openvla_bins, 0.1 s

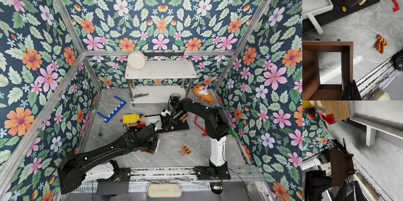R 86 185 860, -72 68 13, 60 52 61, 12. L 24 272 767, 50 34 79, 84 3 -54, 4. Camera 908, 0 -63 -78

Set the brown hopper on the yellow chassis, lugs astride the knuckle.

128 128 130 128 128 127 33 130 129 127 128 132 130 0
